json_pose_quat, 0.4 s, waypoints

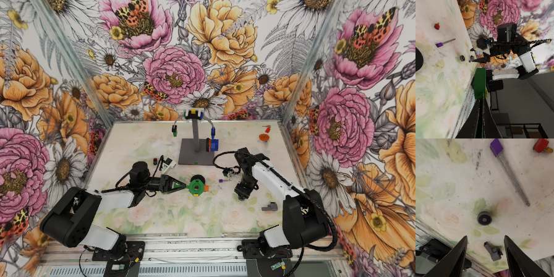R 219 -230 82, 1 0 -100, 82 -57 1, 61. L 210 45 158, -5 -99 -10, -26 -8 96, 7. Camera -140 -58 887, 64 -1 -77, -1 -100 0
{"right": {"position": [0.219, -0.230, 0.082], "rotation": [0.001, 0.886, 0.463, 0.007], "gripper": 0.061}, "left": {"position": [0.210, 0.045, 0.158], "rotation": [0.668, 0.731, -0.116, 0.069], "gripper": 0.007}}

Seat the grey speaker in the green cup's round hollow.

{"right": {"position": [0.228, -0.227, 0.050], "rotation": [0.005, 0.883, 0.468, 0.018], "gripper": 0.062}, "left": {"gripper": 0.000}}
